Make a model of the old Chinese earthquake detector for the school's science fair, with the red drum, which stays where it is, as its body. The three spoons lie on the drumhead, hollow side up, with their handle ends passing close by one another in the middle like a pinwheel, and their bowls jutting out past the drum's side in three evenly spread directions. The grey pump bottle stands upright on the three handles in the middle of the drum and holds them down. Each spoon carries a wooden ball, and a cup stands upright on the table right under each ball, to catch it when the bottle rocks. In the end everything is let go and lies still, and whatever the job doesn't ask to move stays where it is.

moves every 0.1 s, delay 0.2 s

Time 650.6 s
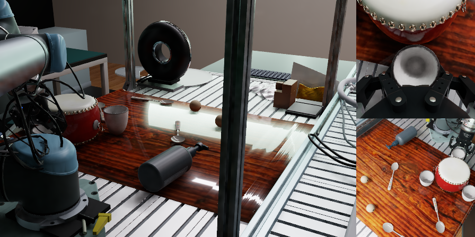C521 R411618505509593537403500524076

R500504500
R500503500
R500502500
hold
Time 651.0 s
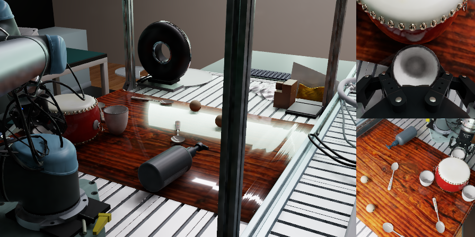C521 R411619505509593537403500524076

hold
hold
R500501499500499500514
R500500499500500500514
R500500499500500500514
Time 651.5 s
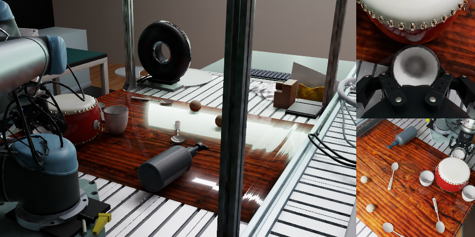C521 R411619505509593537403500524076

R500499500500500500514
R500499500500500500513
hold
R499495500
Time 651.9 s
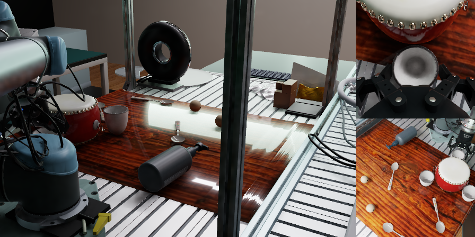C521 R411619505509593537403500524090

R499491500
R499480501
R500472500
R500455502497496500500
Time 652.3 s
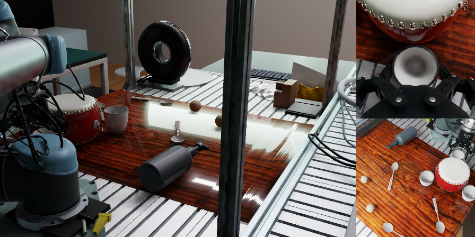C521 R411619505509593536403500524090

R501441504495493499500
R503432513490486499460
R505428522486481499460
R508430533483477499460
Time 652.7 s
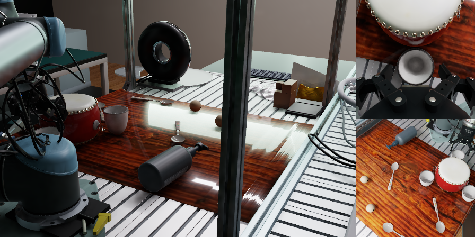C521 R411607506508594534402501520090

R510433542481474499490
R512437551484479500460
R514441557488484500470
R515446562493490500481
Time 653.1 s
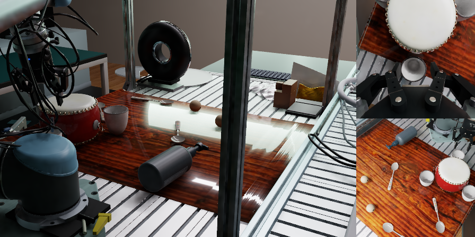C521 R413592512504597523400503504055

R516449565496494500481
R513463551498497500490
R509475536
R505486521
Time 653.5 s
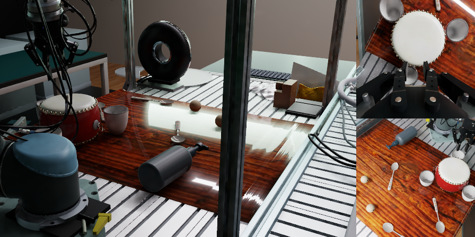C521 R417577528502599516400503493031

R503493511
R501497506
R501499503
hold
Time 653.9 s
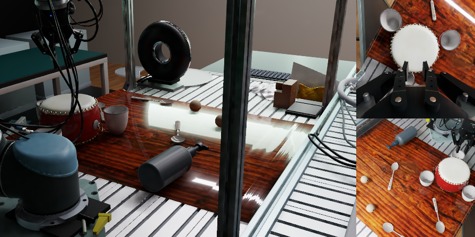C521 R418574532501599515400503492031

hold
hold
hold
hold
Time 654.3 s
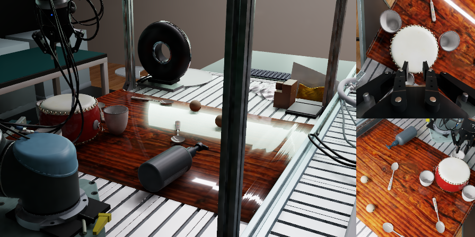C521 R419573533501599515400503492031

R501503506
R505512524498497500500
R510527551496495499500
R516546579494492499500
R522568603492489499500
R519559586493491499500
R522576592493490499500
